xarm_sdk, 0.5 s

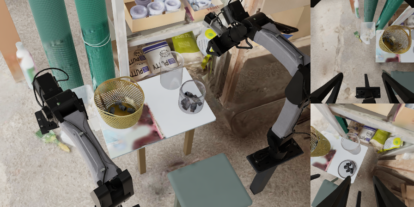R 388 -241 600, 53 21 -82, 33 -94 -2, 50. L 274 367 651, 50 -1 -86, -3 -100 -1, 92. Camera -409 373 1566, 54 -25 -80, -42 -91 0
right.set_servo_cartesian([387.8, -241.1, 599.7, -178.4, -34.4, 18.6])
right.set_gripper_position(464)
left.set_servo_cartesian([274.3, 366.8, 651.2, -179.4, -30.2, -2.1])
left.set_gripper_position(850)

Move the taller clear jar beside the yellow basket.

right.set_servo_cartesian([483.1, -112.1, 559.1, -180.9, -45.1, 36.8])
right.set_gripper_position(457)
